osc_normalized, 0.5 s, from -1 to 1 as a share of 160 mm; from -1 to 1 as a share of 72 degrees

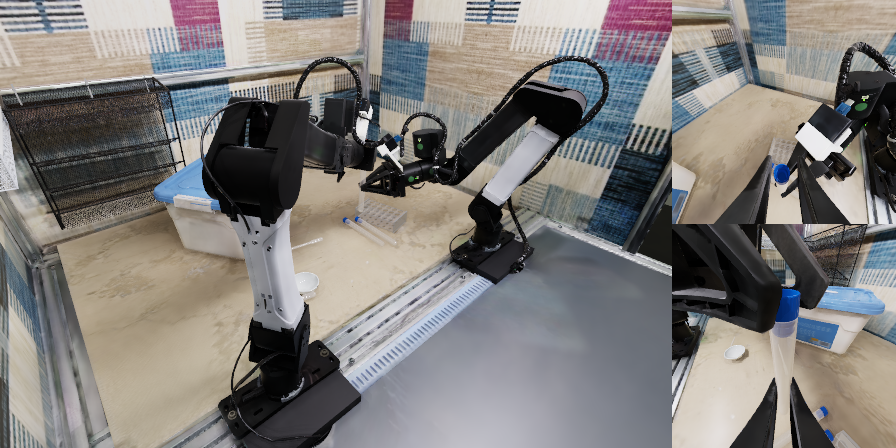R 247 -111 158, 45 88 -16, 89 -45 -1, 13. L 246 -107 245, 39 -86 -34, -91 -42 1, 27. Camera -327 460 564, 65 -54 -54, -64 -77 0

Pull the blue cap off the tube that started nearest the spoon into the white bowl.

[0.002, -0.001, 0.000, 0.001, -0.001, -0.002, 1.00, 0.002, 0.001, -0.001, 0.001, -0.002, 0.002, 0.93]
